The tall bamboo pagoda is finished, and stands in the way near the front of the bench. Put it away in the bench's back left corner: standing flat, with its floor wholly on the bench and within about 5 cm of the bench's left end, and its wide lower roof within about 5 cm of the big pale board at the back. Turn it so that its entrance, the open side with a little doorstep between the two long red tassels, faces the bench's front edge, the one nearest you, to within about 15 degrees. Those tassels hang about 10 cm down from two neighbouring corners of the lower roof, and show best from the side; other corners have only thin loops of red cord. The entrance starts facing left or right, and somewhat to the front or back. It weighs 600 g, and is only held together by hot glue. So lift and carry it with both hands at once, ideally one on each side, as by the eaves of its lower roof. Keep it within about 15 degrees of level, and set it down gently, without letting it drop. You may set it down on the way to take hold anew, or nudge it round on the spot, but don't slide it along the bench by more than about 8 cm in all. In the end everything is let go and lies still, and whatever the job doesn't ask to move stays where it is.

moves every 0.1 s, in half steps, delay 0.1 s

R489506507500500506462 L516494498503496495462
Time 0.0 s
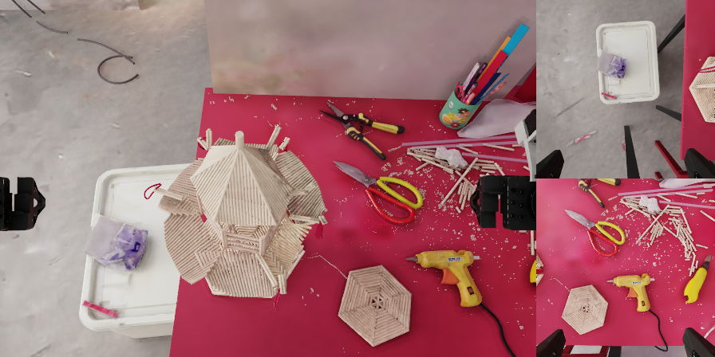C560 R586647321501589546600499501095 L411648321502589546600497503095

R481514513501498512462 L532488496504492491462
R467524525499498521479 L557482487507486481480
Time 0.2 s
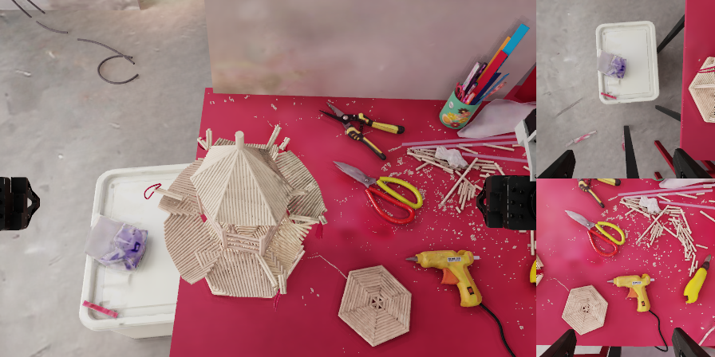C560 R586647322500589546600500500058 L413648321503589546600495503058

R453532533500496529500 L572474476510480477500
R455526533501496527500 L561476473511478478500
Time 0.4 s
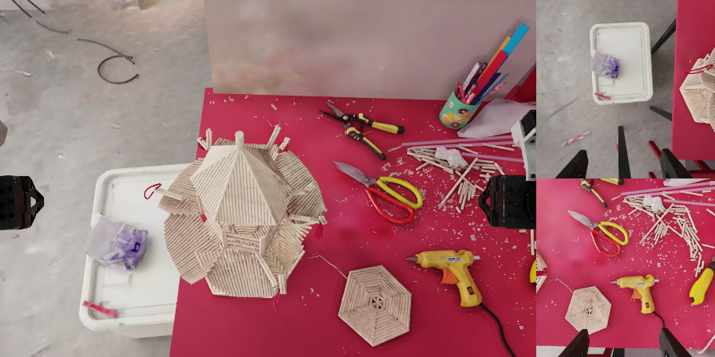C560 R584649323497589545600503501057 L417647321505588547600492504057

R451524534501496529500 L559478465510476477500
R449522534502498531500 L558486462507474473500
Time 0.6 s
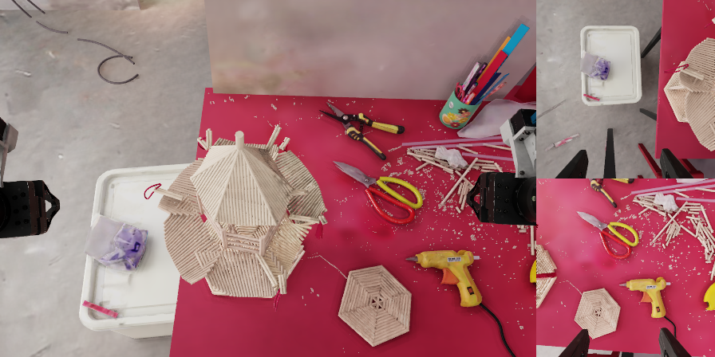C560 R581652326490589545599510501057 L424644318509586550599485507057

R444524538503496534500 L563490458507474471500
R442526538501496535500 L566494451508474469500
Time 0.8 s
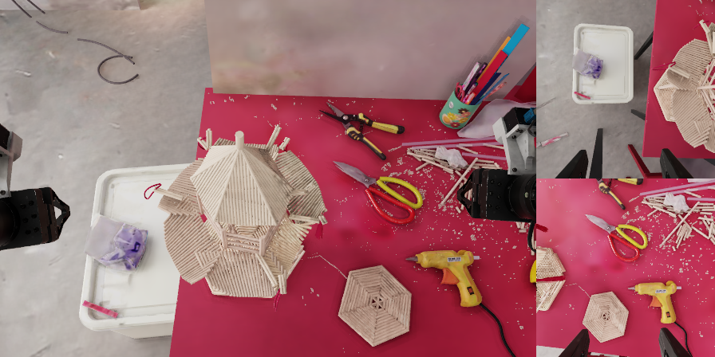C560 R578654328484588545599517502057 L430644314513585551597479510057

R442524540502498537500 L558498447508474469500
R442522540502498537500 L554502446508472469500
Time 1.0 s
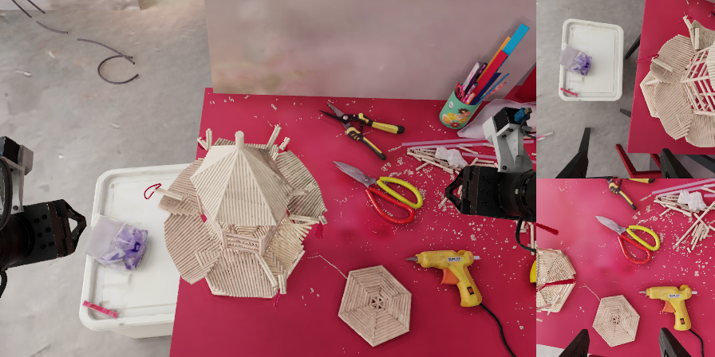C560 R574657331477587544597524502057 L436644309518583553595472512057

R442522538502498537500 L548510448510474466500
R440520539502496537500 L542518449509474464500
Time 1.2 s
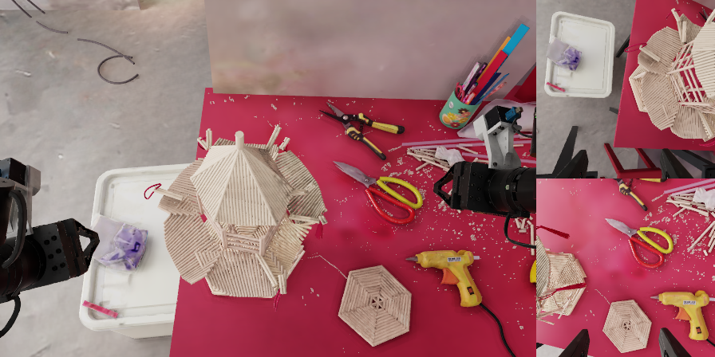C560 R572659333473585544595530502057 L440645304521582554593467513057

R442518538502496537500 L535520453510474466500
R441520541502496539500 L535526462510474462500
